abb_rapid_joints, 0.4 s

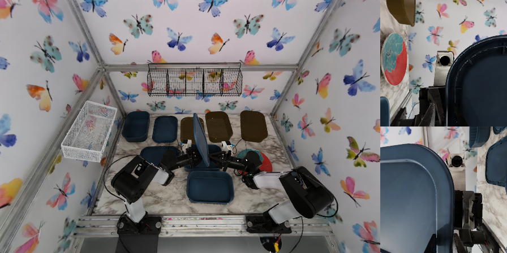R joints 27 88 23 69 -49 96, 261 -34 208, 26 97 4, -4 6 -100, 19. L joints -34 102 30 78 39 -98, 286 -11 196, 29 -95 7, 4 9 100, 20. Camera -122 67 906, 64 0 -77, -1 -100 0
T_ROB_R: MoveAbsJ [26.7,88.4,23.1,69.4,-49.3,96.2], vmax, fine, tool0;
T_ROB_R: g_MoveTo 18.6;
T_ROB_L: MoveAbsJ [-33.6,102.0,30.3,77.9,39.0,-98.5], vmax, fine, tool0;
T_ROB_L: g_MoveTo 19.5;

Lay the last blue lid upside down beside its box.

T_ROB_R: MoveAbsJ [26.7,88.2,22.9,68.7,-49.7,96.4], vmax, fine, tool0;
T_ROB_R: g_MoveTo 0.0;
T_ROB_L: MoveAbsJ [-33.8,102.5,30.3,77.5,38.7,-98.8], vmax, fine, tool0;
T_ROB_L: g_MoveTo 20.3;
